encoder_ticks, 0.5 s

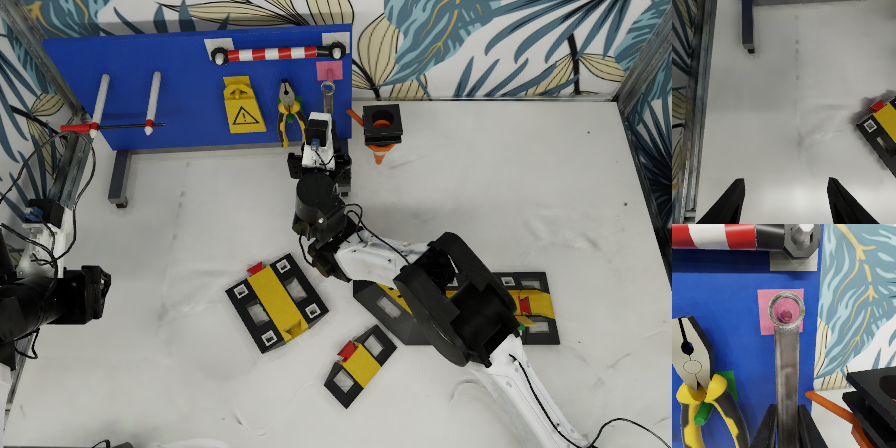R joints 42 147 101 56 50 -8, 552 32 166, 99 -13 9, -13 -99 -1, 14. L joints 19 57 58 -57 12 16, 252 357 218, 57 -1 -82, -1 -100 0, 58. Camera -10 -2 861, 48 2 -88, 1 -100 -2
2530,3715,3194,2687,2617,1962,14,2265,2698,2711,1399,2184,2227,58

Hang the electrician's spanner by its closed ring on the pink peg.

2520,3727,3210,2673,2601,1968,0,2265,2698,2711,1399,2184,2227,58
